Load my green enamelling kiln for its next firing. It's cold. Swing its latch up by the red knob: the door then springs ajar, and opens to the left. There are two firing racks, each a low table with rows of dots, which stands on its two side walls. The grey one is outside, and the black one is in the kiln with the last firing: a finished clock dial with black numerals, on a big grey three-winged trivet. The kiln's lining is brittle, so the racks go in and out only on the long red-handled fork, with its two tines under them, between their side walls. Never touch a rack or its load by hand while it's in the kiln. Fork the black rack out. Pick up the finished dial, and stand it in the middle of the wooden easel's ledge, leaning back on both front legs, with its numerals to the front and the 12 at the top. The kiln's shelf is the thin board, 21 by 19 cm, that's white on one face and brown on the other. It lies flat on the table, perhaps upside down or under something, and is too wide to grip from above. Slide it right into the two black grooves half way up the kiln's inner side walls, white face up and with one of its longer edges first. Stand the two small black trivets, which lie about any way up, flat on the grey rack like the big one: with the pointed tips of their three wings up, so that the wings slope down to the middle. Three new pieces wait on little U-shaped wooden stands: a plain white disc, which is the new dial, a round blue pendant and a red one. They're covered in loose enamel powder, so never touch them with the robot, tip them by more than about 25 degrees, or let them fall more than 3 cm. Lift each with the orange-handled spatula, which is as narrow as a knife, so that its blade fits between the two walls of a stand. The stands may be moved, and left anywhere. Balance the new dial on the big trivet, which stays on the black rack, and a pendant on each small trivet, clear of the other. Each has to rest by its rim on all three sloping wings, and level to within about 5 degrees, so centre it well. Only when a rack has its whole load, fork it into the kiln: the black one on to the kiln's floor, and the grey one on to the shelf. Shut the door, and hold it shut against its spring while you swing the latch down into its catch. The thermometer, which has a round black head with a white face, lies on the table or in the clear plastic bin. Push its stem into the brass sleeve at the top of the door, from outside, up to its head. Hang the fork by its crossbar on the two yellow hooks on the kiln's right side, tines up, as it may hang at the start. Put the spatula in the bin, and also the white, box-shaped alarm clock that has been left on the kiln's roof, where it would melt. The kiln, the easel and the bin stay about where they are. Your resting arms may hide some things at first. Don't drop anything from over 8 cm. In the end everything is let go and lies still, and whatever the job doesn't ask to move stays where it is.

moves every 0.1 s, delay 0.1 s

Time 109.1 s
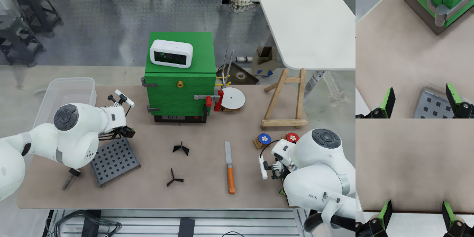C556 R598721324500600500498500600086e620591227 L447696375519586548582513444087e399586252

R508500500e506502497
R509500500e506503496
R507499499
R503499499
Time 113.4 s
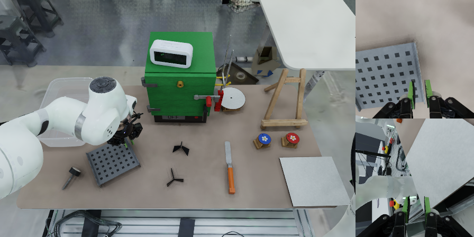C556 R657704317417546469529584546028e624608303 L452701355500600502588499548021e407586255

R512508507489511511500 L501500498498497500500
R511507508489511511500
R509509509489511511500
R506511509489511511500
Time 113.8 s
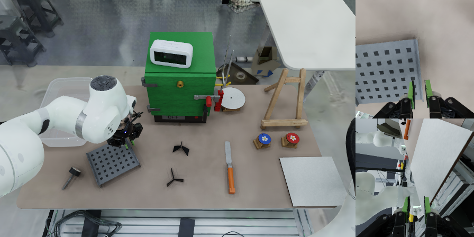C556 R661708319406527478521594527028e636623312 L453701355500600500587500550021e407586256

R503513510489511511500
R502513509490510510500
R501508507494506506500
R500505506495505504500
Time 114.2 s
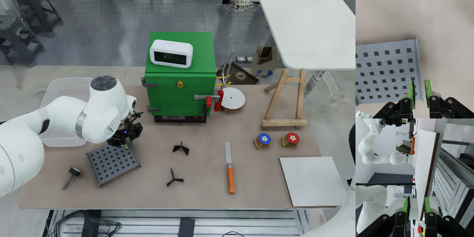C556 R661714322401511488509599511028e645634315 L453701355500600500587500550021e407586256

R499503507495505504500
R500507505496505505500
R501509503496504504500
R501504504497503503500
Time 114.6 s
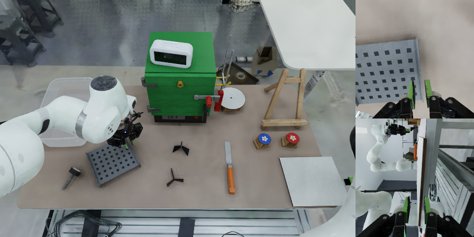C556 R661716323400504494504600504028e648639315 L453701355500600500587500550021e407586256

R500502505497503503500
R500504504496504503500
R500505503497503503500
R501502501
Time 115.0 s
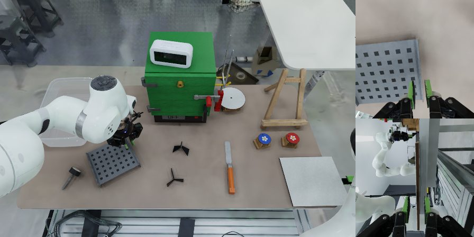C556 R660718325400500498500600499028e649642315 L453701355500600500587500550021e407586256

R501499501
R501498501
hold
hold
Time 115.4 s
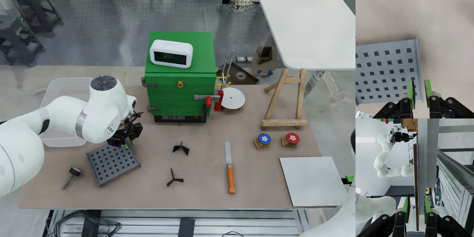C556 R661718325400500498500600499028e650642315 L453701355500600500587500550021e407586256

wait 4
L501506500
L501512500
L501517501
L501518502
L501516501500500499500
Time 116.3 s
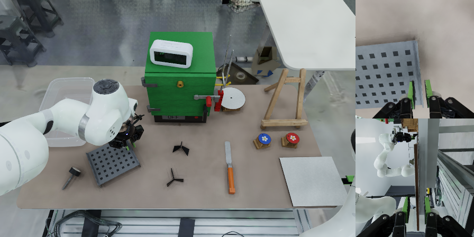C556 R661718325400500498500600499028e650642315 L453706355499600500587501550021e407586259

L501515501
L500508501501500499478
L500502500501500499478
L500500499500500500482
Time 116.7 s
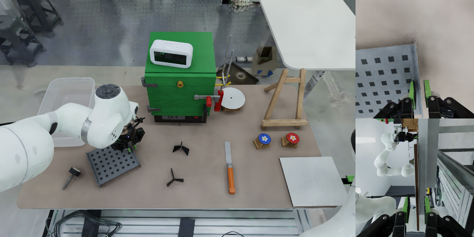C556 R661718325400500498500600499028e650642315 L453710356500600500587500550014e408587262

L500500499500500500491
hold
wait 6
L500492499
L500484500
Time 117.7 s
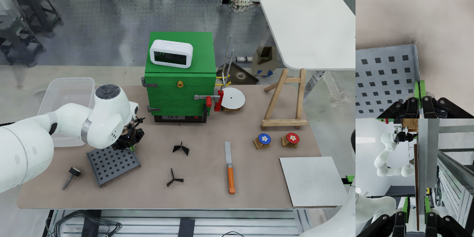C556 R661718325400500498500600499028e650642315 L453710355500600500587500550003e407587261

L500479499
L499481499
L500491500
L500498500
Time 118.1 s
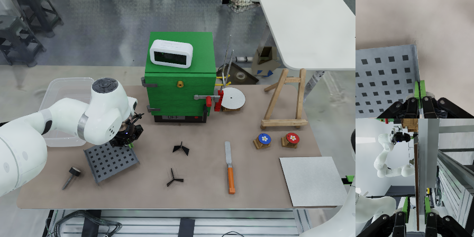C556 R661718325400500498500600499028e650642315 L453702355500600500586500550003e407586257

hold
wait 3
L502501500500497500497
L503501499500494500497
L505501496500488500497
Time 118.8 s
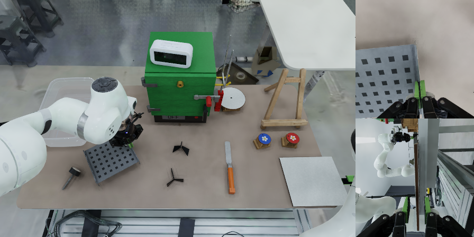C556 R661718325400500498500600499028e650642315 L454703355500600500584500554003e407586257

L507502494500484500497
L507502493500482500497
L507501493500481500497
L506501494500481501497
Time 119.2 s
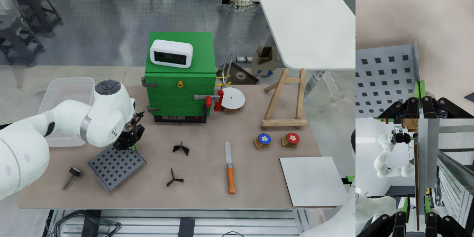C556 R661718325400500498500600499028e650642315 L457704353501600499567500574003e408586257

L506502494500482501497
L506502494500482501497
L506502494501481500497
L507501493501481500497
